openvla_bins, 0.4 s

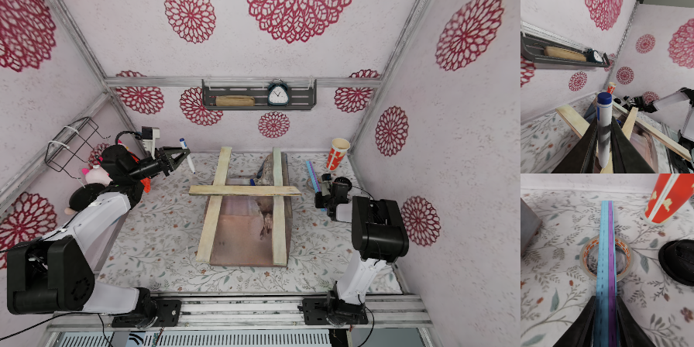R 283 102 916, -6 -15 99, 100 -5 5, 28. L -249 -74 650, 83 -44 33, 52 41 -75, 14. Camera 796, 0 -64 -77

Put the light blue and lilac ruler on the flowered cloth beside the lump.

128 102 87 129 128 128 0 128 128 128 128 128 128 0
